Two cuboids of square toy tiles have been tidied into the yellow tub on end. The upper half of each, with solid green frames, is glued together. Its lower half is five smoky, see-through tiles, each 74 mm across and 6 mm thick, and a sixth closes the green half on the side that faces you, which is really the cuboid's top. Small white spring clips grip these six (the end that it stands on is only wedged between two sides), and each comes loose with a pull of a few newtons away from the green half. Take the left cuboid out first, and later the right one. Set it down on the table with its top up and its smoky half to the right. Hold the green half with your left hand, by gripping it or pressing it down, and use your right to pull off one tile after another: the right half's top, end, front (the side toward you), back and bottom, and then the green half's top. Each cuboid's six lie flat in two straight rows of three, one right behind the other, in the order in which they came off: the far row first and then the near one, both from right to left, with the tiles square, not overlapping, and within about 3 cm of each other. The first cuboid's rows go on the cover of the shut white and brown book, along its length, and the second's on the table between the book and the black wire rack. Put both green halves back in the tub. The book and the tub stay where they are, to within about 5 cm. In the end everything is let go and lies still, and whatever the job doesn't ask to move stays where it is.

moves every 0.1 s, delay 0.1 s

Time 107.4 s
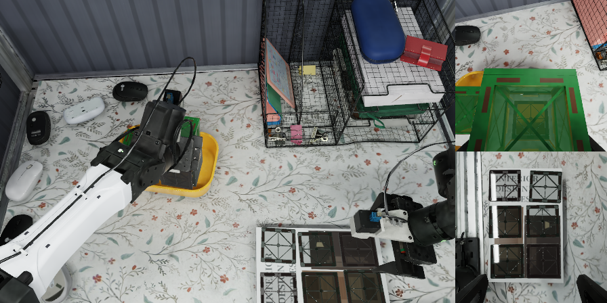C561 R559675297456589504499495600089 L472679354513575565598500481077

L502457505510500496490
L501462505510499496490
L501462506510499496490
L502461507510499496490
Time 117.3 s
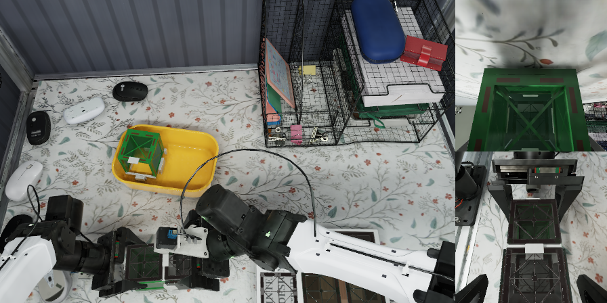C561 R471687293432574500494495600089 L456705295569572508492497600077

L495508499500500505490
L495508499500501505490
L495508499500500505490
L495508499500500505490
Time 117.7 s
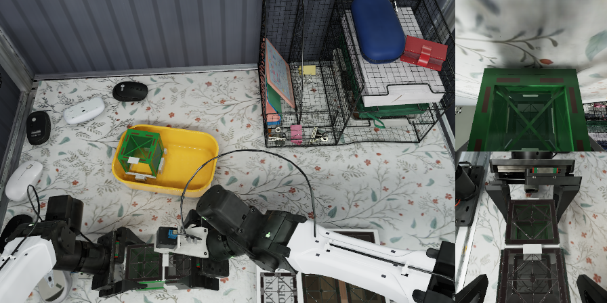C561 R471687294432573501494494600089 L456705295569572508492497600077

R501505500500500497500 L494508499500500505490
R502508500500499496500 L494508499500500505490
R502511500500499494500 L495508499500501505490
R501509499500499495500 L495508499500501505490
R501507500500499496500 L495508499500500505490
R499504500 L494508499500500505490
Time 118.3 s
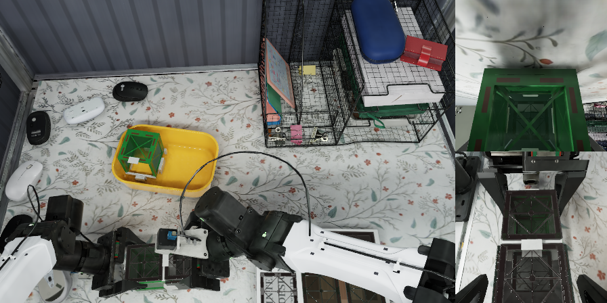C561 R472691294435576501495495600089 L456705295569572508492497600077

R499504499 L494508499500500505490
R499504499 L495508499500500505490
R498502499 L495508499500501505490
R498502499 L495508499500500505490
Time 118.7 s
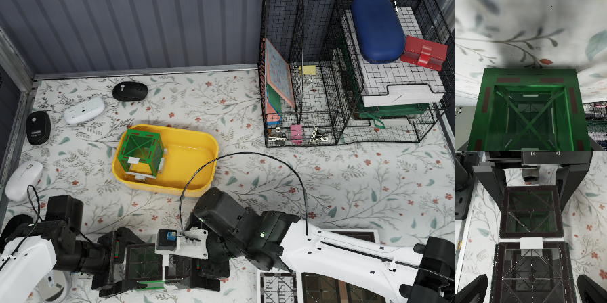C561 R472692294436577500495495600089 L456705295569572508492497600077

R499501499 L494508499500500505490
L494508499500500505490
L495508499500500505490
L495508499500501505490
L495508499499500505490
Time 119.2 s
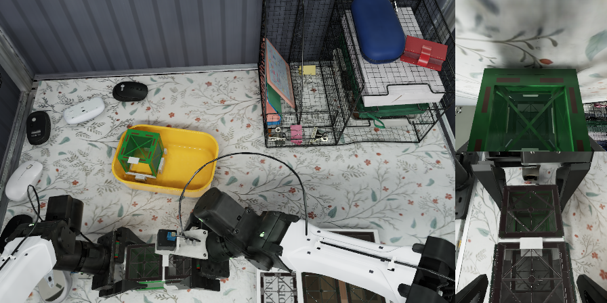C561 R472692294436577500494495600089 L456705295569572508492497600077

L494508499500500505490
L494508499500500505490
L495508499500500505490
L495508499499500505490
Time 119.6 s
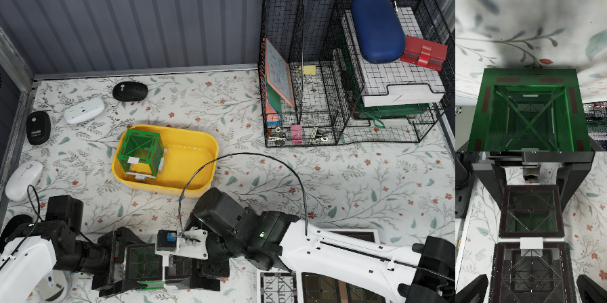C561 R472693294436577500493494600089 L456705295569572508492497600077

L494508499500500505490
L494508499500500505490
L495508499500501505490
L495508499499500505490
R499499500500500500476 L494508499499500505490
R499499500500500500476 L494508499500500505490
R499499500500500500487 L495508499500500505490
R499499500500500500492 L495508499499500505490
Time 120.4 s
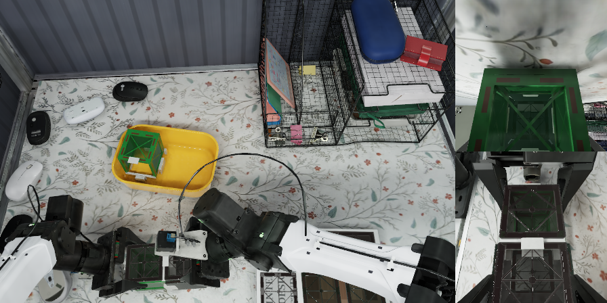C561 R472693294436577500493494600074 L456705295569572508492497600077

R499499500500500500492 L495508499499500505490
R499499500500500500492 L494508499499500505490
R509495501 L494508499500500505490
R519492502499500501490 L495508499499500505490
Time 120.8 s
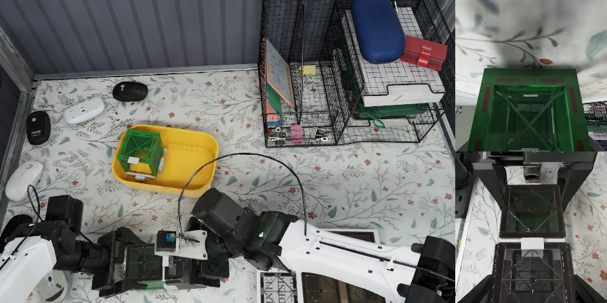C561 R472693294437577500493494600074 L456705295569572508492497600077

R529488501 L495508499500500505490
R538484499497500500490 L494508499499500505490
R544480505497506500490 L494508499499500506490
R543480511498510500490 L494508499499501506490
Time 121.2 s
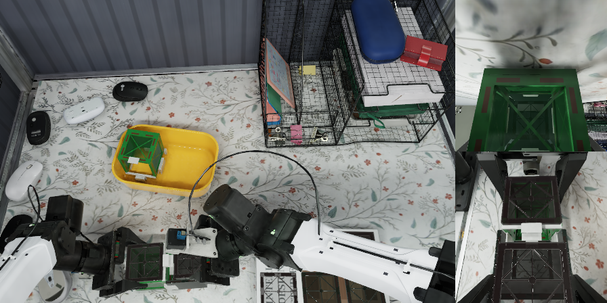C561 R478690295437577501494495600074 L456705295569572508492497600077

R544489517498516500490 L494508499499500506490
R543495522497521500490 L494508499499500506490
R543500526498523500490 L494508499499500506490
R541499529499524501490 L494508499499500506490
